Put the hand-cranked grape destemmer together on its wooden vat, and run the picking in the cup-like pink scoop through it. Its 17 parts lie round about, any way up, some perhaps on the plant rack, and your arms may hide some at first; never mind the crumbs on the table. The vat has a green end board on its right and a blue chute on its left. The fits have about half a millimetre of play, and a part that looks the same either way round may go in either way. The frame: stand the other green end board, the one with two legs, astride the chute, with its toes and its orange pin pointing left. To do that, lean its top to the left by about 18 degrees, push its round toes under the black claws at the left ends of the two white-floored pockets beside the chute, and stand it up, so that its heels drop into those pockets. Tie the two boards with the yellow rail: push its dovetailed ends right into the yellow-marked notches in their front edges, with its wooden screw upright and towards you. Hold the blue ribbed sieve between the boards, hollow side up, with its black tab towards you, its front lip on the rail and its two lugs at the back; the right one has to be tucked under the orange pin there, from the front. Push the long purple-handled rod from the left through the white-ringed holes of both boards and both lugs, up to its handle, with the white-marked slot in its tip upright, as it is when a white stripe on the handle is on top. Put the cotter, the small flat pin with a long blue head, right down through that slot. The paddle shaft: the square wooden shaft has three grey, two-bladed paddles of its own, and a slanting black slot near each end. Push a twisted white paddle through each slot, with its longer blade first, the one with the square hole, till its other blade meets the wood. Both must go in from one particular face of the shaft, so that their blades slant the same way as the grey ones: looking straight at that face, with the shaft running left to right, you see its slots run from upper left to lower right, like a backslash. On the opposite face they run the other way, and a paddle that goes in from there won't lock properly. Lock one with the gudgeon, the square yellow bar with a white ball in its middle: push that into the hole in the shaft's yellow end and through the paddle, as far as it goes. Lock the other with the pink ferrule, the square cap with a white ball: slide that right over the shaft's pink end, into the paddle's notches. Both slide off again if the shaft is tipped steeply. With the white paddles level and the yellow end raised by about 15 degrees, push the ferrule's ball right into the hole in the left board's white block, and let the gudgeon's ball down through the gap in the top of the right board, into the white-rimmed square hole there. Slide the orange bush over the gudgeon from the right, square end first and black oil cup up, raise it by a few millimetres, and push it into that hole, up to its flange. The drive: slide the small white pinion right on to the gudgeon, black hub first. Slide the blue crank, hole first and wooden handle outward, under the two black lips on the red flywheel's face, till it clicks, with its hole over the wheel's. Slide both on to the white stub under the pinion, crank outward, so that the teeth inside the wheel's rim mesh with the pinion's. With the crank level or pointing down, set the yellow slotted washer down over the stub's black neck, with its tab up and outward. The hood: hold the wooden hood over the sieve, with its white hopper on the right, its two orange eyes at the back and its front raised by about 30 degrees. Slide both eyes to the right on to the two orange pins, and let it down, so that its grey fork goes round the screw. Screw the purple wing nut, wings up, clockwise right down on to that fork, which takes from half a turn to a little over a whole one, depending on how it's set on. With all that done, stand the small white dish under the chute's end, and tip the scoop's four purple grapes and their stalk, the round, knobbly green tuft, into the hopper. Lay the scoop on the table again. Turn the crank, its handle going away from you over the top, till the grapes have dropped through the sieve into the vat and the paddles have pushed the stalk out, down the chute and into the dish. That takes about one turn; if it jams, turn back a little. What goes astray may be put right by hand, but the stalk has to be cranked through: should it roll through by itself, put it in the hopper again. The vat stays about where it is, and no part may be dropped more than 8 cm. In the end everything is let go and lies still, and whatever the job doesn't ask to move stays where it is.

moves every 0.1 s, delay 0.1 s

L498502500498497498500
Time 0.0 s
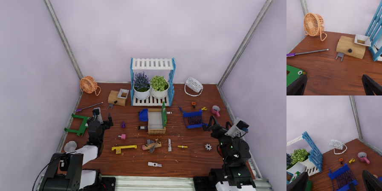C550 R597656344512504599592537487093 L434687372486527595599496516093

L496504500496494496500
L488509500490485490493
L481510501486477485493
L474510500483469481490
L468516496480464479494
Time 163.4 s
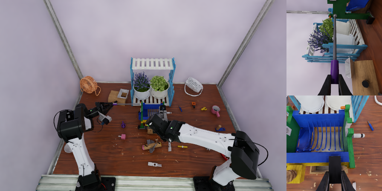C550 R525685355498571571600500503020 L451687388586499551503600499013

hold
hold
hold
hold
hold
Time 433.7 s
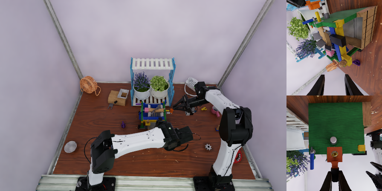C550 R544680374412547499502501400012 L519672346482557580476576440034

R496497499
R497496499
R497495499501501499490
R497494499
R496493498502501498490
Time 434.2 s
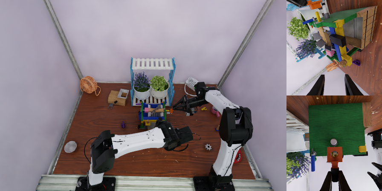C550 R544681374412548500500499400012 L519672346482557580476576440034

R495492498
R493490498503500499490
R492489498503500499490
R491489498503499499490
R491490497503499499490
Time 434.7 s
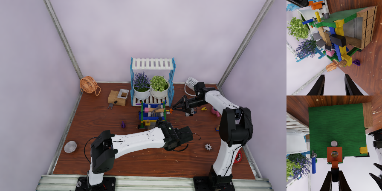C550 R543682375412548500498497400012 L519672346482557580476576440034

R492490498504499499490
R492490498504499499490
R491489498504499499490
R490488498504499499490
R489488497504499500490
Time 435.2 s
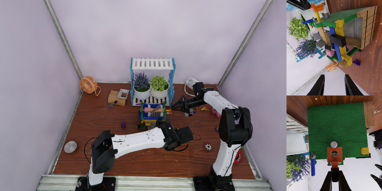C550 R542682375413549500498497400012 L519672346482557580476576440034

R489488497504499500490
R489488496504498500490
R489488496504498500490
R489488496504497501490
R489488496504497501490
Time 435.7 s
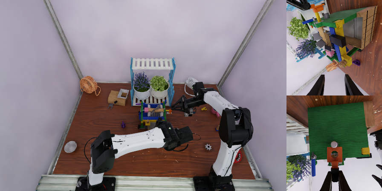C550 R542682375413550501496496400012 L519672346482557580476576440034

R489488496504497501490
R500500500500500500490
R500500500500500500490
R500500500
hold
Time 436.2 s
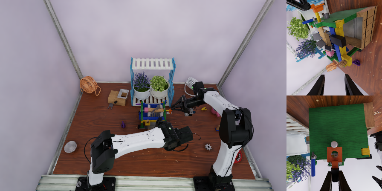C550 R542682375414551502497497400012 L519672346482557580476576440034

R502499500
R504499501
R505498501
R506498502
R506496502
R506494502501500502490
R505493501502499503490
R505492501502498503490
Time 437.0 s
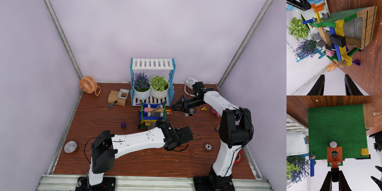C550 R542682374414551501498498400012 L519672346482557580476576440034

R505490501502498504490
R505489502502498504490
R505490503502499505490
R505492503501499504490
R504494503501500504490
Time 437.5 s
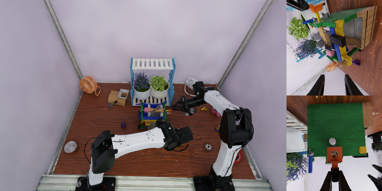C550 R542681374414551500501501400012 L519672346482557580476576440034

R504495504500500503490
R504495504500500503490
R504495504500500503490
R504498503
R504501502
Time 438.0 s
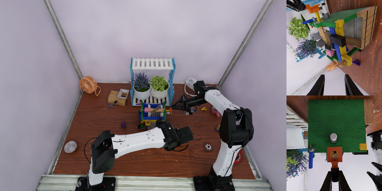C550 R543679374413548500501502400012 L519672346482557580476576440034

R502503501
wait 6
R498500499
R497500498
R496500498
R496500498500499500490
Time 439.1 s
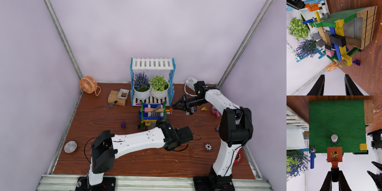C550 R543679375412548500501501400012 L519672346482557580476576440034

R496500497
R495500496
R494500496
R493500495500498500490
R494500496
R495500496
R496500496
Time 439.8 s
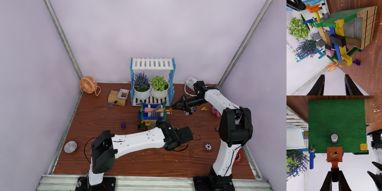C550 R543679375412548499502502400012 L519672346482557580476576440034

R496500496
R496500496
R496500496
R498500497
R499500498
hold
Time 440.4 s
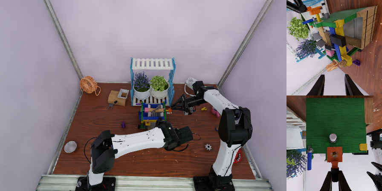C550 R541679374412548498503501400012 L519672346482557580476576440034

hold
hold
hold
hold
R500498500
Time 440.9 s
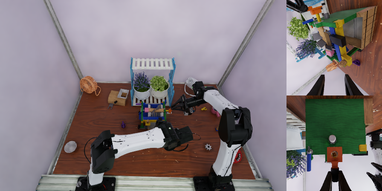C550 R541680374412548498503501400012 L519672346482557580476576440034

R500498500
R499498500
R498497500
R497496501500501500490
R496496502
R496497502499502500490
R496498502
R495497503
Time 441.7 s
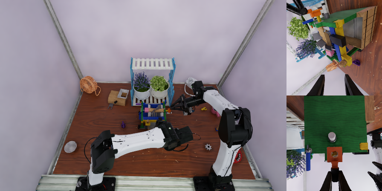C550 R540679374412547498502501400012 L519672346482557580476576440034

R495497503
R494497503
R495497504
R495497504
R497497503
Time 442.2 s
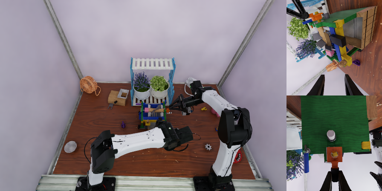C550 R538678374412547498502499400012 L519672346482557580476576440034

R498497503
R499497503
R500497502
R500497502
R500498502
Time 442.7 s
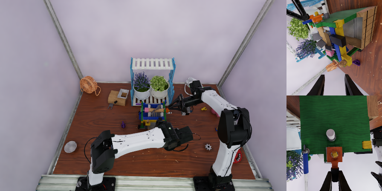C550 R537678374412547498501498400012 L519672346482557580476576440034

R500498502
R500499502
R500499502
R500499502
R500499502
